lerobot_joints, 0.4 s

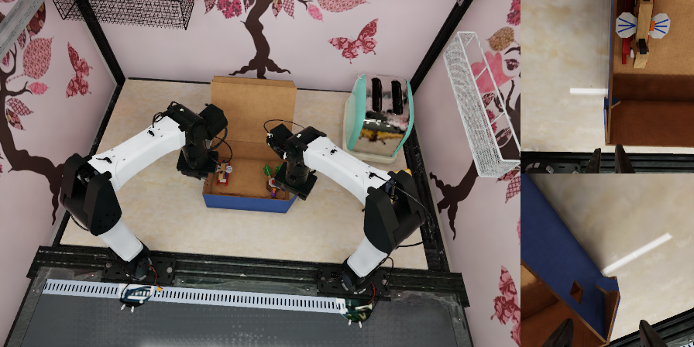R joints 40 94 74 -70 0 66, 221 -121 110, -1 -1 -100, -44 -90 1, 51. L joints -33 94 81 -77 0 -33, 239 141 144, 0 0 -100, -4 -100 0, 12. Camera -184 -35 915, 50 1 -87, 6 -100 2
{"right_j1.pos": 39.6, "right_j2.pos": 94.3, "right_j3.pos": 74.2, "right_j4.pos": -70.3, "right_j5.pos": 0.1, "right_j6.pos": 66.4, "right_grip.pos": 56, "left_j1.pos": -33.5, "left_j2.pos": 93.9, "left_j3.pos": 81.4, "left_j4.pos": -77.3, "left_j5.pos": 0.0, "left_j6.pos": -32.6, "left_grip.pos": 13}

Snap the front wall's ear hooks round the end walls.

{"right_j1.pos": 39.4, "right_j2.pos": 94.9, "right_j3.pos": 71.7, "right_j4.pos": -67.0, "right_j5.pos": -0.2, "right_j6.pos": 63.8, "right_grip.pos": 56, "left_j1.pos": -33.5, "left_j2.pos": 93.9, "left_j3.pos": 81.4, "left_j4.pos": -77.3, "left_j5.pos": 0.0, "left_j6.pos": -32.6, "left_grip.pos": 12}
